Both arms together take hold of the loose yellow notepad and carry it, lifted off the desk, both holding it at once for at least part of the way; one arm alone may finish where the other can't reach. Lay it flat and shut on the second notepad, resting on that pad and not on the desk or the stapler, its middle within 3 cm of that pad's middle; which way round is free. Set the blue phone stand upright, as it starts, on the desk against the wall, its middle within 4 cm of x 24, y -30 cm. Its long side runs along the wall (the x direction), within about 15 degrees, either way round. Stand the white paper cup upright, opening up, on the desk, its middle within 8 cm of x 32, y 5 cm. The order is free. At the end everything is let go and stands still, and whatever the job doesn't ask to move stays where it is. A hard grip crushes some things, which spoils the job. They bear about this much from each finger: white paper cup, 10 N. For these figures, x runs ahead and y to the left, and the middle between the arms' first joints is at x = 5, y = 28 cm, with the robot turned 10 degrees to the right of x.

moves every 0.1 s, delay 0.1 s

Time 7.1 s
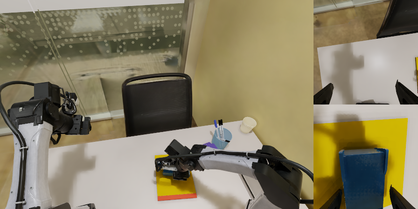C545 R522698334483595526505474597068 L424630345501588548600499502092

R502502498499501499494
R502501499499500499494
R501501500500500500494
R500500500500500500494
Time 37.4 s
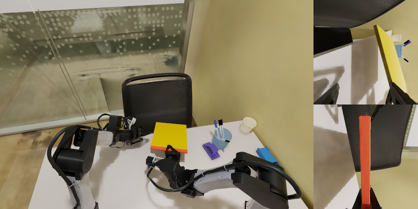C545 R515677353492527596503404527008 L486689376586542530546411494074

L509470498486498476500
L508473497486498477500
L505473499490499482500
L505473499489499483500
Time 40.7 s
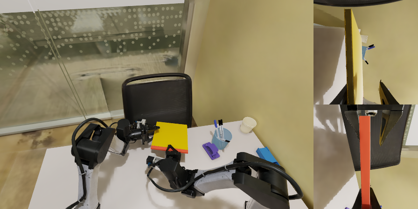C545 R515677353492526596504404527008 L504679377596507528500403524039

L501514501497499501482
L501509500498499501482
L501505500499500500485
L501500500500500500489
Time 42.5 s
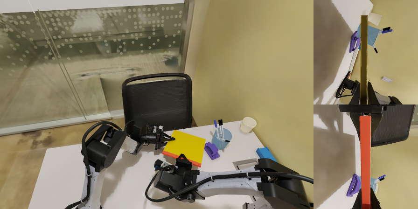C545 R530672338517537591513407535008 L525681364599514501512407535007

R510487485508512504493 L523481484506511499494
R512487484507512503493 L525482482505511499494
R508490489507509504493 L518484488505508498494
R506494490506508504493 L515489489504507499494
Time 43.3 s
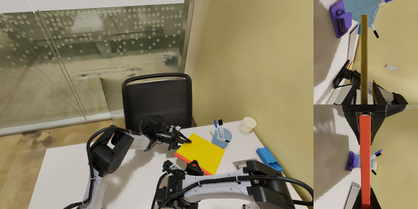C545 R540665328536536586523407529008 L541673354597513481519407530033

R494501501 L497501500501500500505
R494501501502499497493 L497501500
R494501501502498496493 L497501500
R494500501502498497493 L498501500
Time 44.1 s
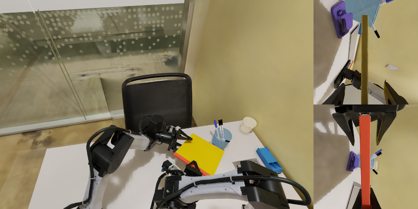C545 R539666327537534586523407527008 L540675354597514481520407530059

R509494500496500503493 L454483506505500499508
R520490499491501506493 L456472503511499498508
R522490498491501506493 L470472498512500497500
R532488497487502506493 L476473496516498499500
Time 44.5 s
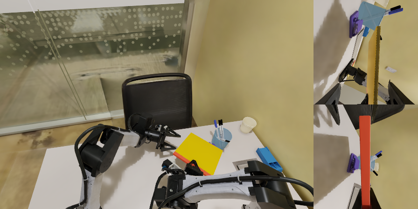C545 R540663327533537587528408529008 L526675358597518485522408533069

R538492497484503506493 L478478493516495502500
R546490496480504508493 L476477494519491505500
R547489495478503509493 L475475499522488506500
R533498495482501505493 L483481501518490504500
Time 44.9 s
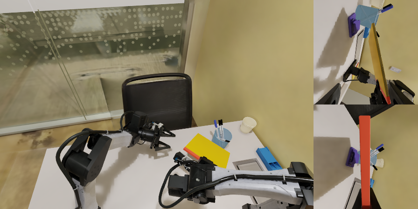C545 R550656327531551580539416538008 L519669355597523492525406523069

R531500493481499505493 L483485502517490505500
R533499493480499506493 L480489501515488506500
R529498493483499507493 L482489501513490505500
R527495492483498508493 L480484502516488506500
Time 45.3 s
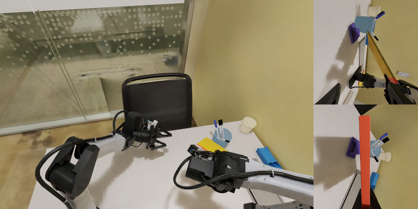C545 R561652327529564571548426548008 L514665355596529505528405510069

R526494492482498509493 L477485501517487507500
R529491491483500511493 L473484499517486508500
R528490489485500512493 L472482501518486508500
R527493487487501511493 L471486501513489506500
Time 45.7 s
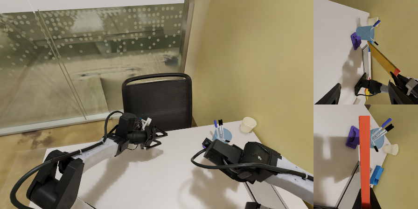C545 R573649326527576560556437554008 L508661354592534520534406499069

R527496486489503511493 L470490501509492504500
R529498484494507511493 L478495501505495502500
R531500482497510510493 L488497499503498501500
R520501486499506508493 L495499498
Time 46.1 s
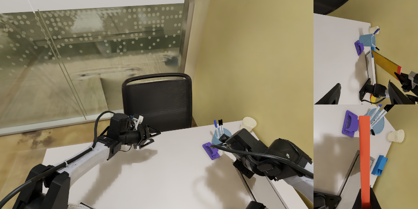C545 R585647322527582551567446551008 L501658354589535530539408494069

R521506485501508506493 L496498498
R525511483501512505493 L496498498
R521512485500511504493 L496498498
R520512485501511504493 L497498498
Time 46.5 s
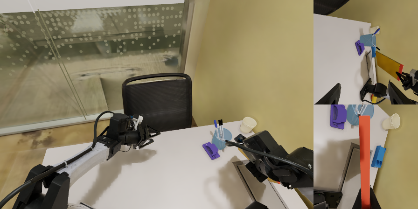C545 R595646318531580550575447538008 L500658354588536530539408494069

R523512485501512503493 L498498499
R525512483501514503493
R522510485502514504493
R518510485501513504493
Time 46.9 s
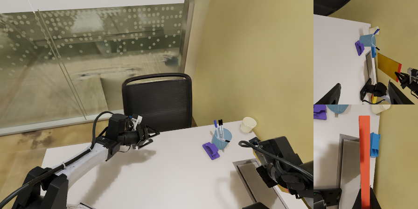C545 R605647312541579546581446521008 L499657354588535531539408493069

R516510485500513504493
R515509484499514505493
R514508483499515505493
R513507483498516506493
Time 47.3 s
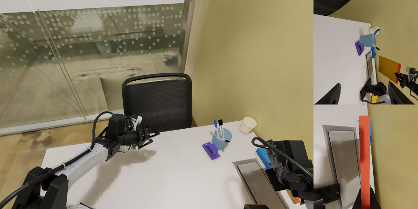C545 R613647306550579536584446502008 L499657354588535531539408493069

R512505482499516506493
R511504483499516506493
R510502485499515505493
R510501486499515505493
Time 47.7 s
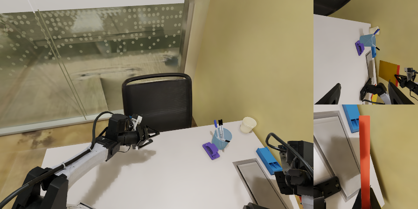C545 R620648298556580521583447483008 L499657354588535531539408493069

R512499486500516505493
R512500482499517504493
R511502479498517503493
R510504476497517502493
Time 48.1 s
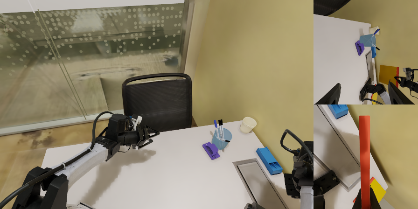C545 R625648291557582503578447466008 L499657354588535531539408493069

R510506471495518501493
R510510466491518500493
R509514462488517500493
R509518460487517500493
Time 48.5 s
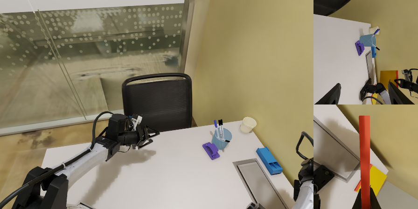C545 R629649280556581483567444452008 L499657354588535531539408493069

R508518459486517500493
R507518459486516500493
R506517458486516500493
R506517458487516499493
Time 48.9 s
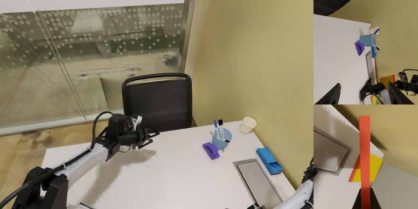C545 R632653266551576460554435446008 L499657354588535531539408493069

R505518458487516499493
R505518460489515499493
R503517464491513499493
R502516471493510500493
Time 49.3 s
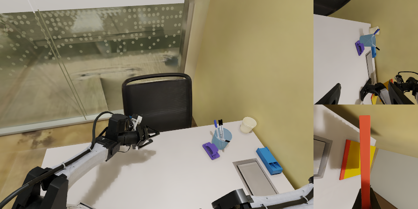C545 R636657253544567441538426445008 L499657354588535531539408493069

R501516477495508500493
R502514481496506500493
R501513484497505500493
R501512487498504500493
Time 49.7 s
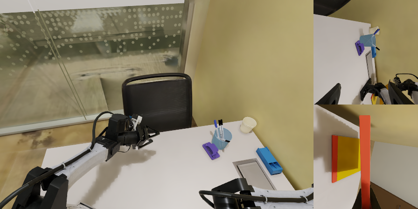C545 R638660245540562432529421446008 L499657354588535531539408493069

R500512490499503500493
R500511491499503500493
R500511491499503500493
R501511491499503500493
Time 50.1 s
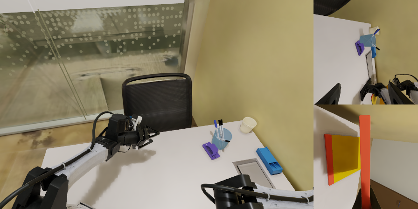C545 R639661242537559429525420446008 L499657354588535531539408493069

R500511492
R499509495
R498508497
R499508498
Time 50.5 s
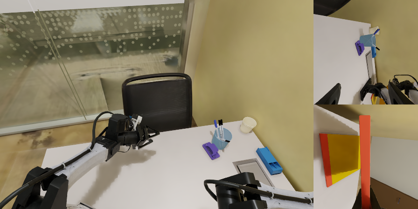C545 R639662240535559427524419447008 L499657354588535531539408493069

R499507499
R499507499
R499507499
R499506500
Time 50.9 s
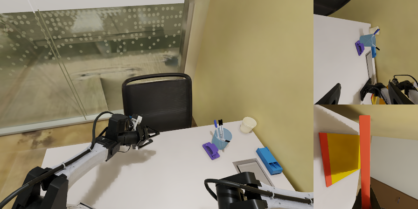C545 R639663239534559427525419447008 L499657354588535531539408493069

R500504501
R501502502
R501501502
hold
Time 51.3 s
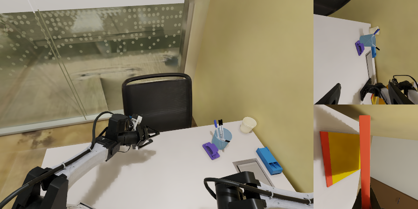C545 R639664239534559427525419447008 L499657354588535531539408493069

hold
hold
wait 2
R505506488498506496493
R509513476496512493493
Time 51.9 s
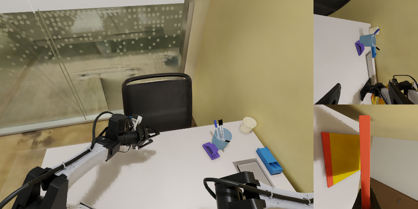C545 R639664239536559427524419446008 L499657354588535531539408493069

R508519469495516494493
R504524467495517497493
R501525473494515497493
R499525479493513497493
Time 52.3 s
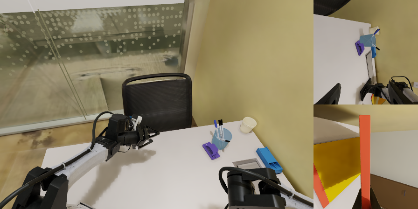C545 R645670230532551420507415448008 L499657354588535531539408493069

R496527490492509500493
R492528497491507502493
R491524501490505503493
R493520504490504503493
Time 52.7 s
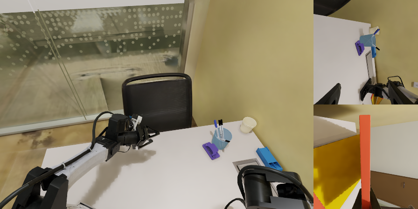C545 R645678226527543414498411454008 L499657354588535531539408493069

R494518505490503504493
R493517505490503505493
R493513504493503506514
R493509502496502506509
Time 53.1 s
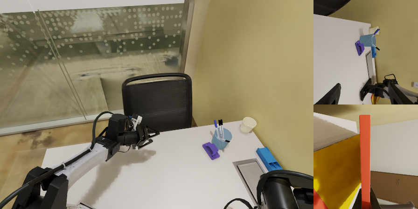C545 R645684227527535410497407463009 L499657354588535531539408493069

R495510502500502504518
R497515503503501503510
R498526505508500502514
R499533507512500501509
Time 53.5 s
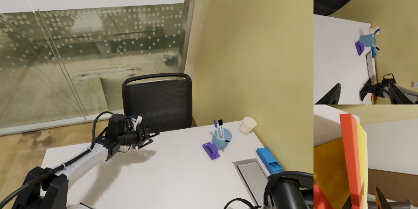C545 R644687228524535410499407463029 L499657354588535531539408493069

R500528514510499501500
R501518520507499499500
R504508524504500497500
R504501523502501495500
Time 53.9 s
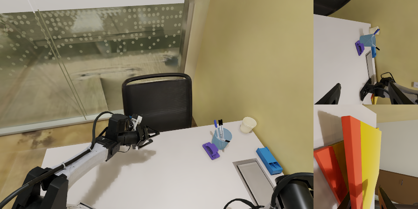C545 R642695232523545413505411455036 L499657354588535531539408493069

R507494521500503493500
R509490520499503491500
R510482517499504490500
R508479514499504491500
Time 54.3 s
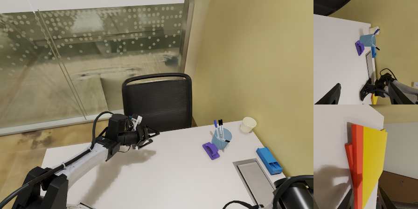C545 R641696239522547414508412454036 L499657354588535531539408493069

R509471512500503491500
R511466511500502489500
R511473508500502489500
R510483505500502491500
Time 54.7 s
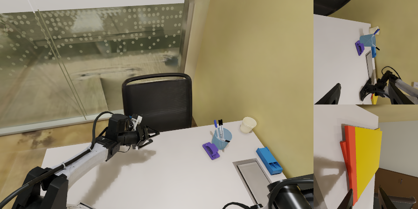C545 R641689243522546414505411454036 L499657354588535531539408493069

R507491503499501495500
R507492503499500497500
R506493503
R506493503
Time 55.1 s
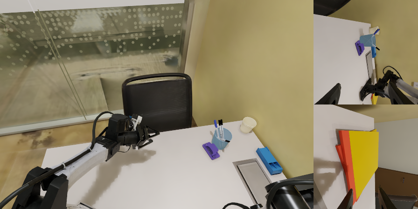C545 R642687243522545414501411454036 L499657354588535531539408493069

R505495502
R503497501
hold
hold
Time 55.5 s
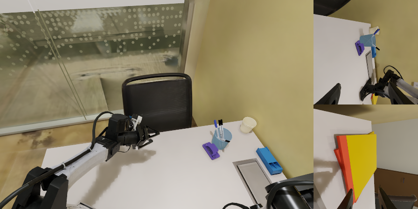C545 R643686244523544413499411454036 L499657354588535531539408493069

hold
hold
R499499510500495503500
R498496520500491505500
R499494526501489505500
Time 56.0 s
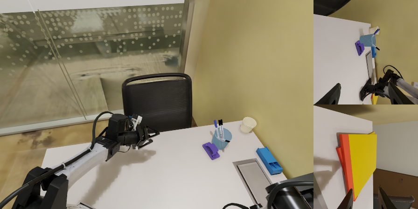C545 R643686246524544414506411456036 L499657354588535531539408493069

R501492527502489502500
R501492527503489501500
R499494528503489502500
R499495529504490502505
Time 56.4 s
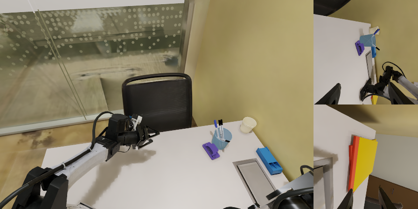C545 R642683255533545417521411460036 L499657354588535531539408493069

R498496529505490503505
R498498530506490504500
R496500530506490506500
R495500532505489507500
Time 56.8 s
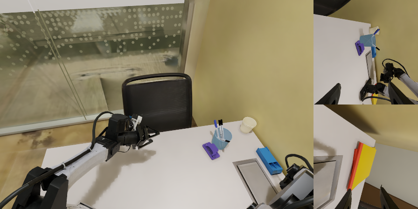C545 R642680264543547423532412464040 L499657354588535531539408493069

R494500533504488509500
R494500535504488510505
R493500536504487511505
R492499539504486512500
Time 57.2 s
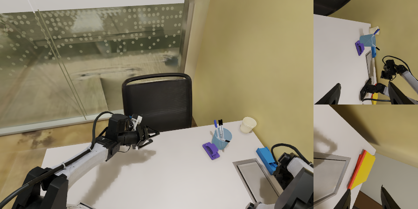C545 R641677276551551431545416471043 L499657354588535531539408493069

R491498540503484514500
R492501527502490512500
R491502527501488513500
R490501532500486515500
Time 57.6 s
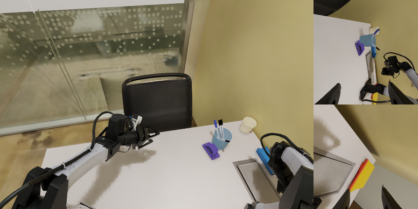C545 R640675288557557442556421477045 L499657354588535531539408493069

R492500527500488513500
R491500528499487514506
R490499531498484515506
R491500527499486513500
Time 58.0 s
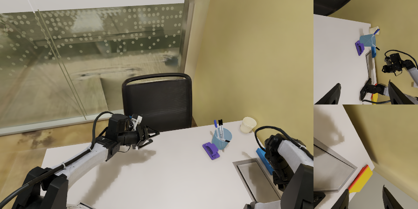C545 R639673299560563450566426486049 L499657354588535531539408493069

R491500528498485514500
R490499532497483516500
R491500527498486514500
R490500528497484515505
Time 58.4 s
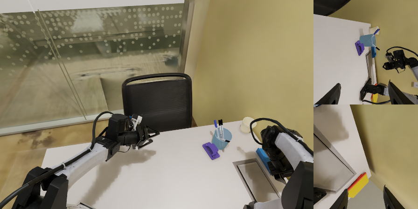C545 R638670309561569460574433497050 L499657354588535531539408493069

R489500532497482516505
R491501527497485514500
R491501529496483514500
R491501534496481515500
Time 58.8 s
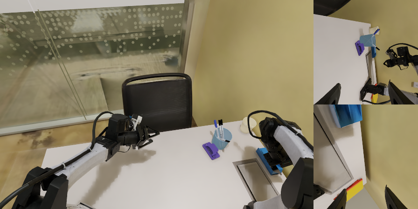C545 R636668319559574469580440510055 L499657354588535531539408493069

R491502528497484513500
R491503529496482513505
R492503535496480513505
R493503529497483511500
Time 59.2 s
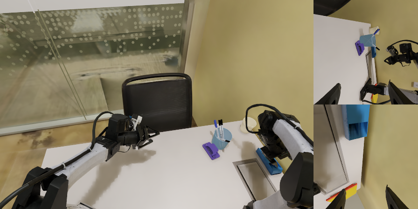C545 R635667329557578476582448525058 L499657354588535531539408493069

R493504531496481511500
R493505535495479512500
R494505545494475512507
R494507546493473512507
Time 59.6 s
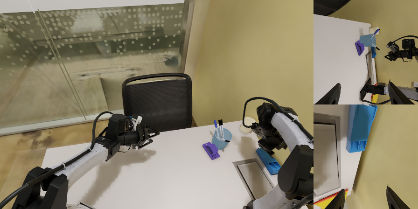C545 R635666340555582483579455541061 L499657354588535531539408493069

R495508546493472512507
R496509545493472511500
R496511545492471510506
R496512546491470509500
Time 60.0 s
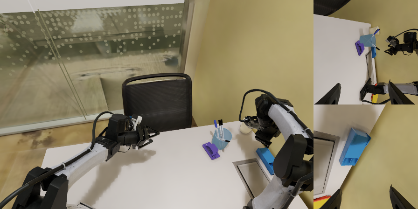C545 R636667354552585492570463561070 L499657354588535531539408493069

R497513546491469508506
R498513546491469508505
R498513545491469508507
R497514546491469508500
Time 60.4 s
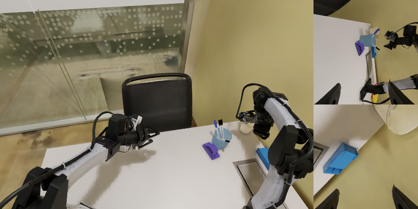C545 R637669369550587499552472581078 L499657354588535531539408493069

R497514546492469508506
R497514542492471507500
R496512530493477507500
R495511524493480506500
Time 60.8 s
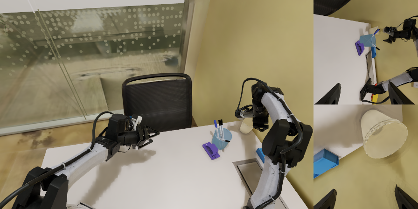C545 R639671383546588506530478593085 L499657354588535531539408493069

R495511522494482506500
R496511521496483506500
R495512517496485506500
R495511513496487506506
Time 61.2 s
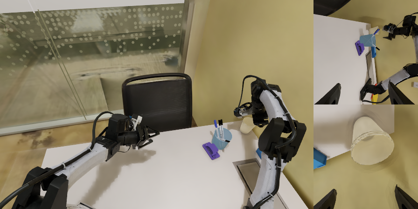C545 R639672390544589508516483597085 L499657354588535531539408493069

R496510512496489506506
R496511511496491505500
R496511511497491505500
R497511510497491505500
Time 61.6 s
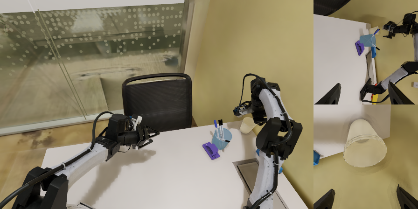C545 R639672394543590509509486599091 L499657354588535531539408493069

R496511509497491505500
R496510507497493505500
R496511503498495505500
R496510502498496505500
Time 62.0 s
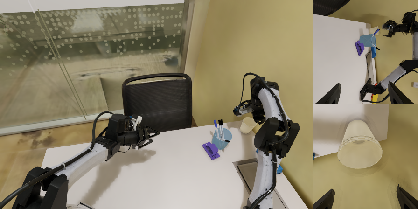C545 R639673396542590510504487599091 L499657354588535531539408493069

R496510502499497505500
R496510502499497505500
R496510501499497505500
R497509501499498504500
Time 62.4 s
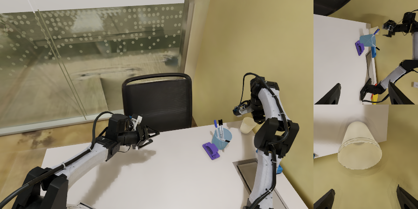C545 R639673396540591510502487599091 L499657354588535531539408493069

R499508500499499503500
R500507499
R501504499
R501502499
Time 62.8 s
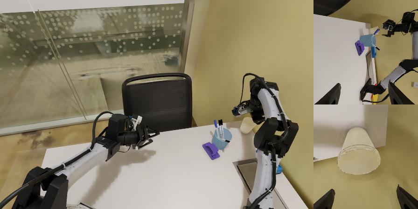C545 R637674397537592511501488599091 L499657354588535531539408493069

R500502498
R501502498
R501502498
R501499499
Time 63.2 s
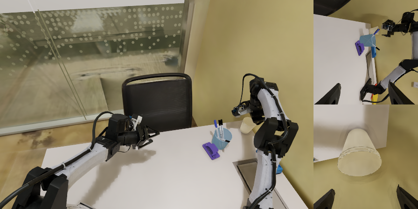C545 R637675397537592511501488599091 L499657354588535531539408493069

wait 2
R499512499497500500500
R498525498494500501500
R496535498492500502500
R496540497491500503500
R497533498493500502500
